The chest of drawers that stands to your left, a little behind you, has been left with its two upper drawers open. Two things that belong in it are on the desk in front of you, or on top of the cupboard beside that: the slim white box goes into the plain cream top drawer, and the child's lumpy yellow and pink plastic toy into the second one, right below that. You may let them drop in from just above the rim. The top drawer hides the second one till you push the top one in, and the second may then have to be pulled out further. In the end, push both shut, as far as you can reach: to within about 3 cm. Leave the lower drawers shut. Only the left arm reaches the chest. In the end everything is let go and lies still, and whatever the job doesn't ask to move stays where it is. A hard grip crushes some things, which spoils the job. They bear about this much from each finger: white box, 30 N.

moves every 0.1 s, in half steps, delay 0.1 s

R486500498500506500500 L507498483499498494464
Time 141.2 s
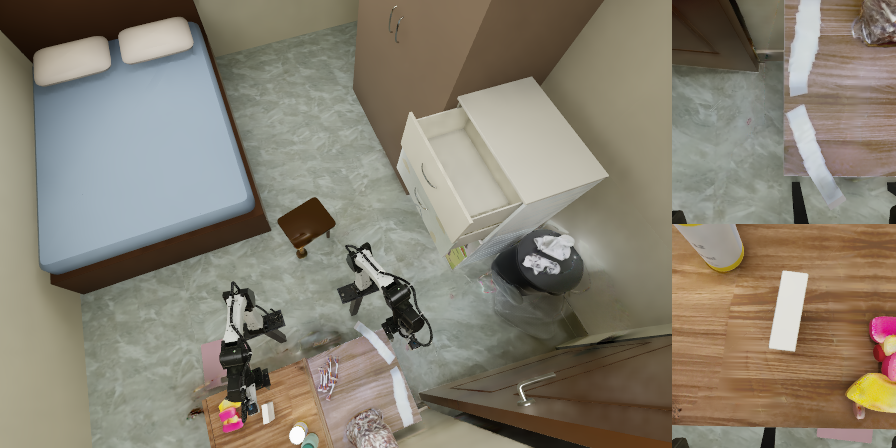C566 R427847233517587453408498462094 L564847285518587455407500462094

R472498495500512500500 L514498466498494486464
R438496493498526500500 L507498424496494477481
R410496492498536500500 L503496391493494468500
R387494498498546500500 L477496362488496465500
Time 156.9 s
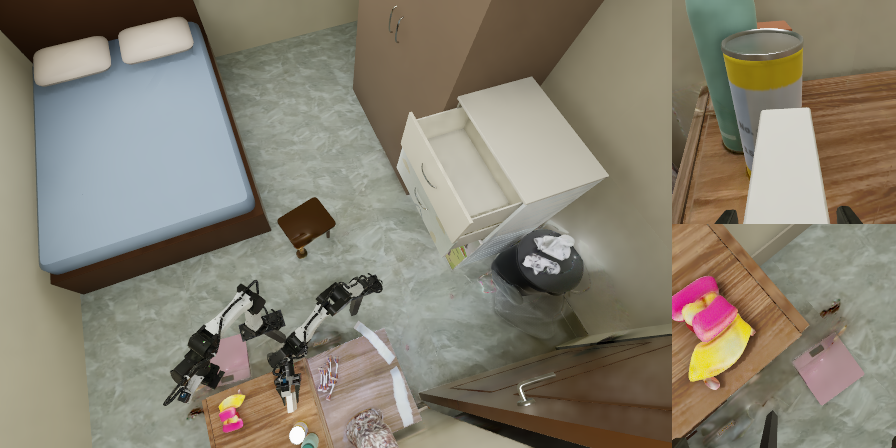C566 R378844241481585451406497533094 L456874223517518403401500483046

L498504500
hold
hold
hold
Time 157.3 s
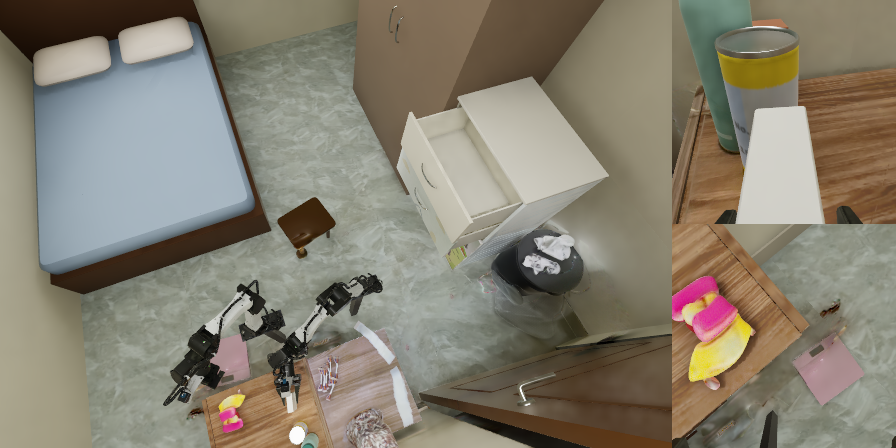C566 R378844241481585451406497533094 L456874223516518403401500484046

hold
L500500500500498500495
L502502500500498500495
L502500500500498500492
L502498500500498500492
L502498502500498500492
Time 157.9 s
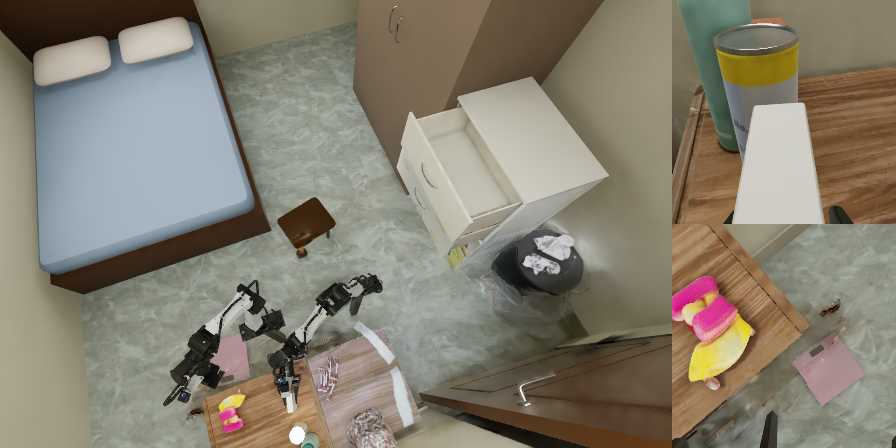C566 R378844241481585451406497533094 L456875223516519403401501484037

L502498502500498500492
L502498500500498500492
L502498502500498500492
L502498500500498500492
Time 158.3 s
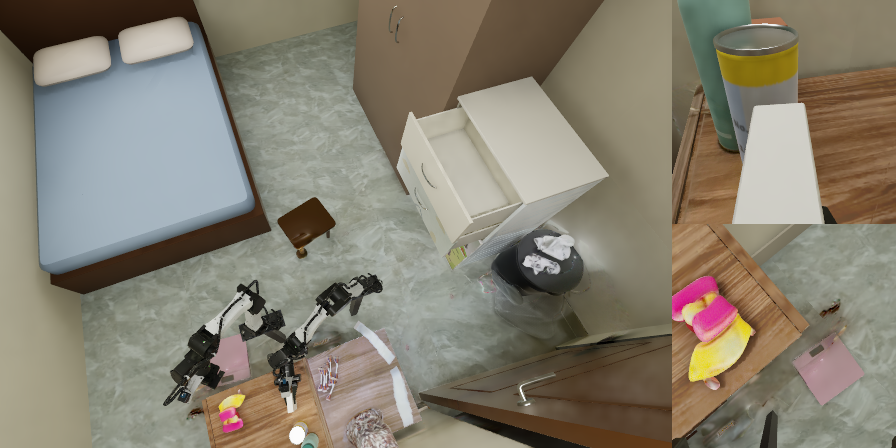C566 R378844241481585451406497533094 L456874223516519403401500484025

L502500502500498500492
L502500502500498500492
L502500502500498500492
L502500502500500500493
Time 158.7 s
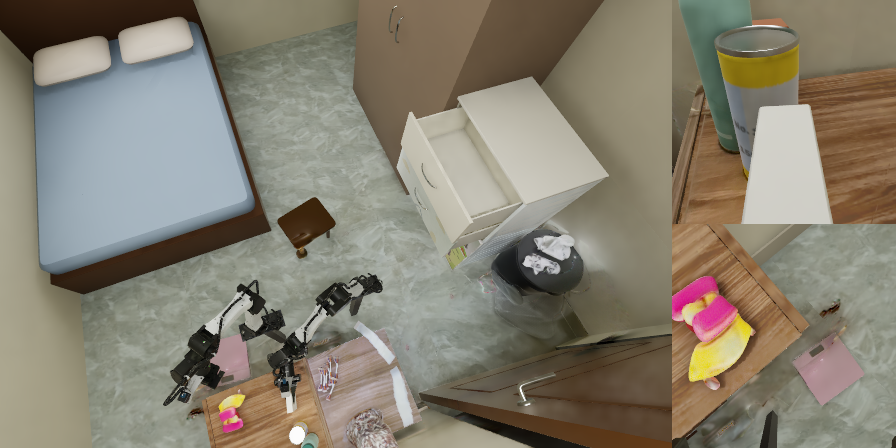C566 R378844241481585451406497533094 L456874223516518403401500484016

L500500500500500500494
L500500500500500500495
L500500502500500500495
L497484504500500500506
L497470506
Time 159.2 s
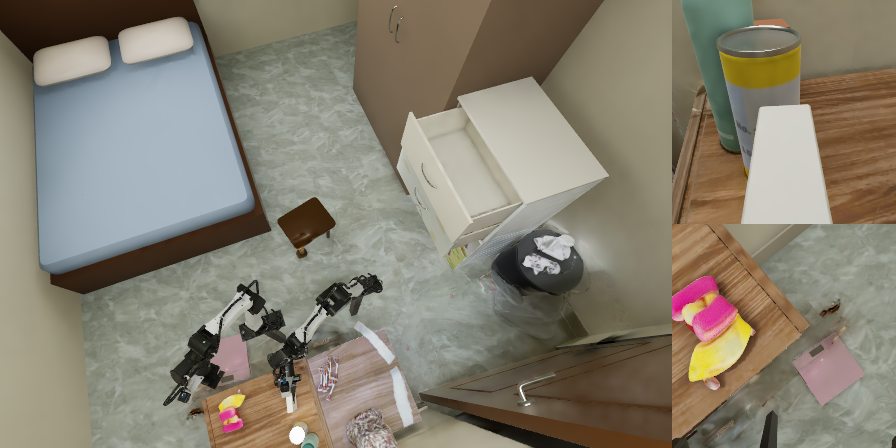C566 R378844241481585451406497533094 L456874223517518403401501483015

L500434512
L504400521
L541370535504502501500
L577340550506504503500
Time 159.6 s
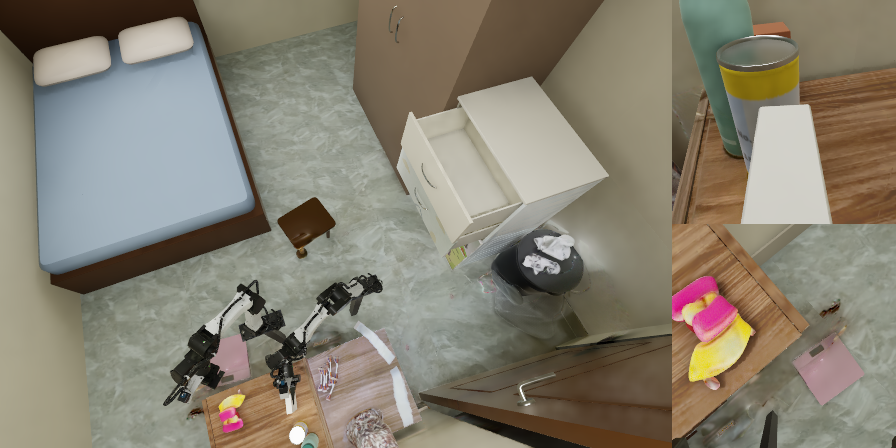C566 R378844241481585451406497533094 L456871223518520404402504482016

L619340561507504507500
L645364566511506508500
L667420566517506505500
L665472567527506499500
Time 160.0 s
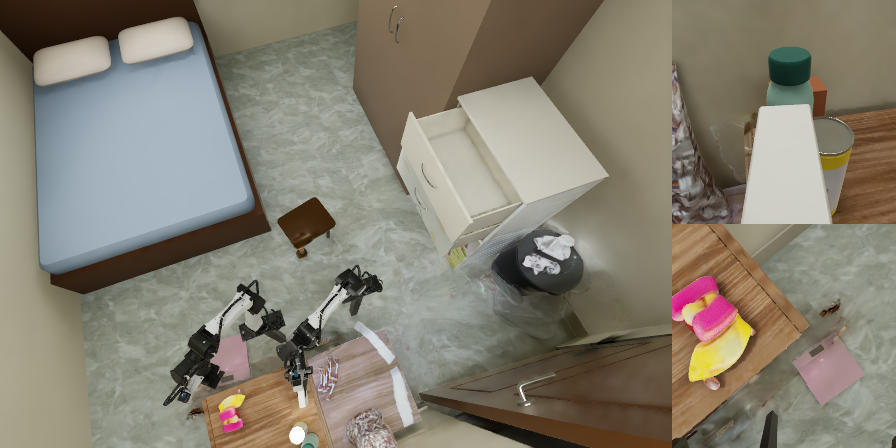C566 R378844241481585451406497533094 L473844231518520404402499481016

L657504568531506497500
L651512567531504499500
L652512571526502502500
L651508575524498504500
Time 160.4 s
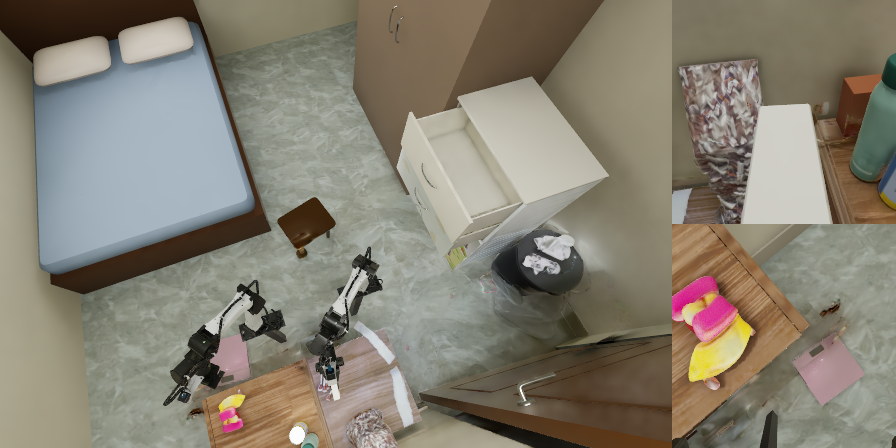C566 R378844241481585451406497533094 L502839238524530408403501475016

L649508579522496504500
L642508580522494504500
L640512583520490503500
L635514585519488505500
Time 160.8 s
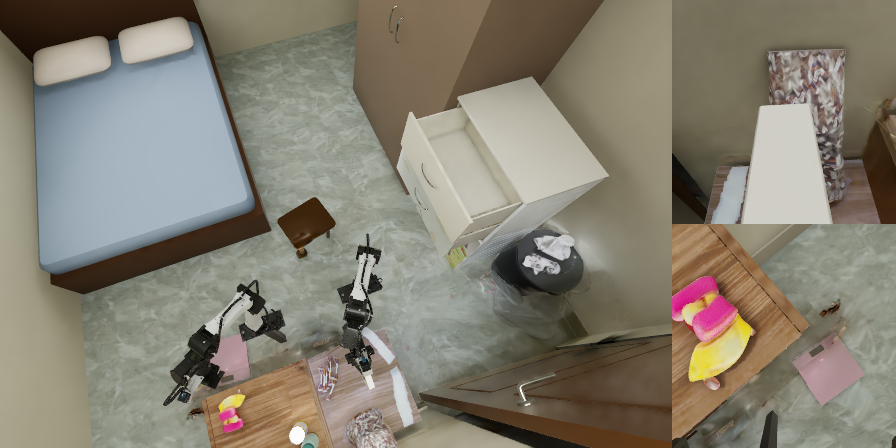C566 R378844241481585451406497533094 L531836248534537414407500463016

L631512590517486505500
L626506593515484507500
L619496600509482506500
L614484605505482505500
